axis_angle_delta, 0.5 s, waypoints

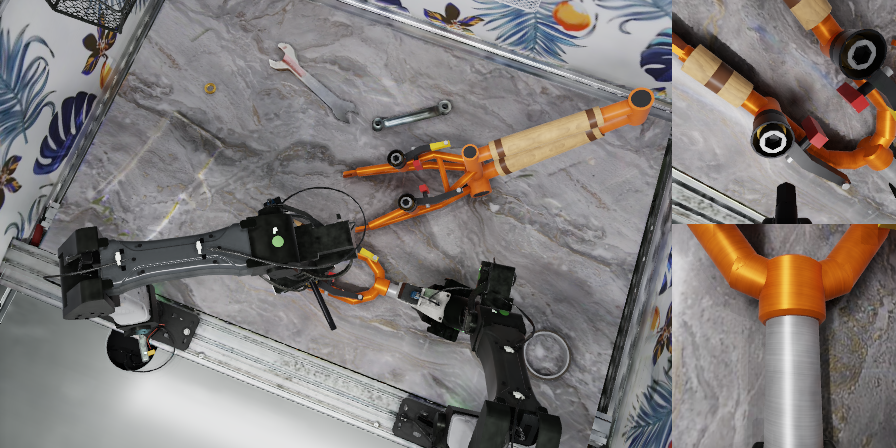R 210 -176 20, 9 60 -79, 99 0 11, 26. L 170 34 151, 7 -11 -99, 70 -70 13, 11. Camera 15 -73 1181, 23 8 -97, 35 -94 0

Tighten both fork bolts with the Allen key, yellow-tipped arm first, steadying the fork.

right rotation: 0.03 0.71 -0.70 0.1; gripper: 1.9
left position: 0.0 -0.2 -1.3; rotation: 0.78 0.62 0.00 1.6; gripper: 0.0
